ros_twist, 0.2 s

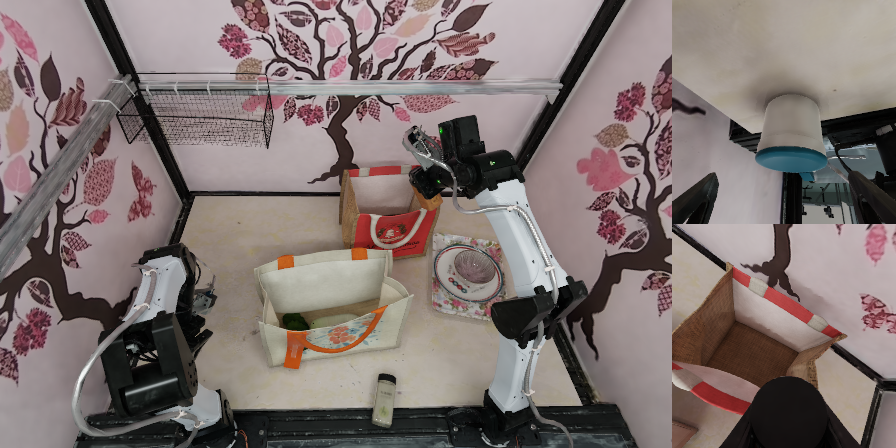R 478 -157 346, 69 21 -69, 52 -81 28, 43. L 159 417 119, -39 26 -89, -45 -89 -7, 95. Camera -124 68 896, 64 -3 -77, -2 -100 2

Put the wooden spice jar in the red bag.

right_twist: {linear: {x: 0.057, y: 0.094, z: -0.007}, angular: {x: 0.10, y: -0.10, z: 0.07}}
right_gripper: {position: 0.032}
left_twist: {linear: {x: -0.010, y: 0.007, z: -0.009}, angular: {x: -0.01, y: 0.09, z: -0.02}}
left_gripper: {position: 0.096}
